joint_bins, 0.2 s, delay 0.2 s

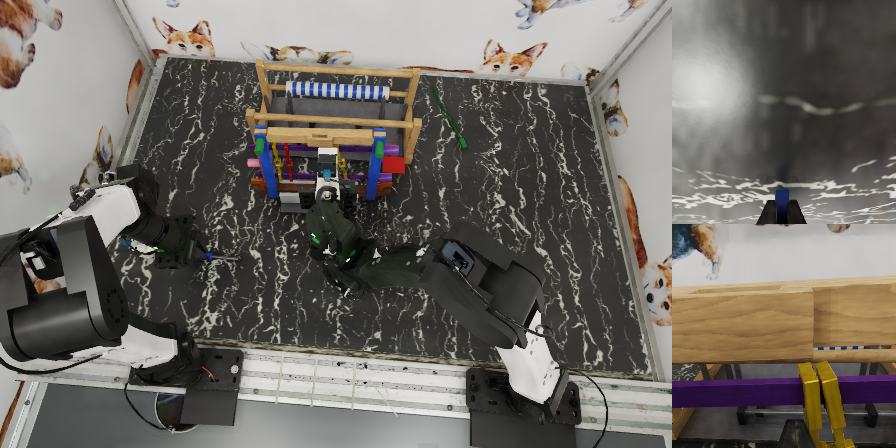R joints 64 126 67 57 57 1, 379 76 151, 100 6 -2, 6 -100 0, 0. L joints 18 90 43 -49 20 -70, 215 324 22, 2 -33 -94, 100 3 1, 7. Camera -33 35 801, 40 3 -92, 8 -100 1

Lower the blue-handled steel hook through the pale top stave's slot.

132 126 126 127 134 131 2 128 124 133 117 128 128 0
